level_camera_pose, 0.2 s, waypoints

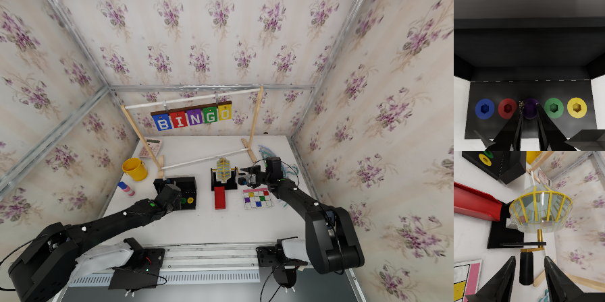R 85 654 395, -72 50 48, -5 -73 69, 44. L -268 755 297, -5 84 55, 100 1 6, 21. Camera 791, 1 77 64, 100 -1 0
R521664349428550548495427569044 L433689324495584555600501506021

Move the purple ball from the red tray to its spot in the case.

R521664349428550548495427569045 L434689325496584555600501506016
